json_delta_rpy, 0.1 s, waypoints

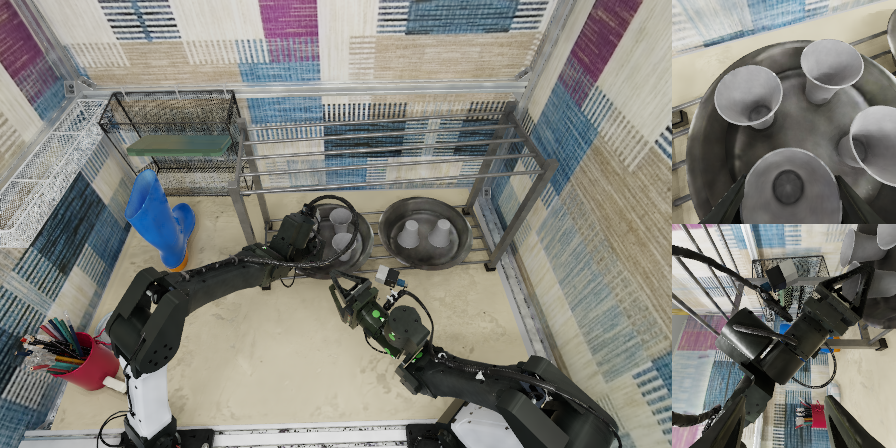R 269 -63 218, 74 67 6, 4 5 -100, 61. L 445 1 119, 71 -26 -66, -35 -94 0, 60. Camera -111 -64 885, 63 0 -78, -2 -100 -1

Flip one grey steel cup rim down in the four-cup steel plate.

{"right": {"position": {"x": -0.5, "y": 0.3, "z": 0.5}, "rotation": {"roll": 0.1, "pitch": -0.2, "yaw": 0.1}, "grip": 0.65}, "left": {"position": {"x": -6.6, "y": 0.7, "z": 59.7}, "rotation": {"roll": -4.6, "pitch": -3.9, "yaw": 1.1}, "grip": 0.58}}
